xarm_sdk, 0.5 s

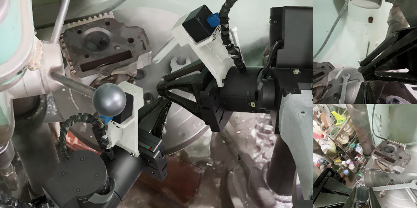R 360 -109 647, 33 85 -41, 86 -45 -23, 19. L 349 -101 615, 83 -55 3, -55 -82 17, 4. Camera -115 -89 1386, 52 0 -86, -2 -100 -1
right.set_servo_cartesian([359.5, -109.2, 647.4, -150.5, -61.9, 36.1])
right.set_gripper_position(172)
left.set_servo_cartesian([349.1, -100.5, 615.1, 79.4, -80.2, 67.0])
left.set_gripper_position(36)

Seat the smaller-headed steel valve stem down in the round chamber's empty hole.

right.set_servo_cartesian([358.7, -109.4, 647.4, -149.1, -61.8, 34.9])
right.set_gripper_position(0)
left.set_servo_cartesian([349.1, -100.6, 615.0, 79.4, -80.2, 67.0])
left.set_gripper_position(366)
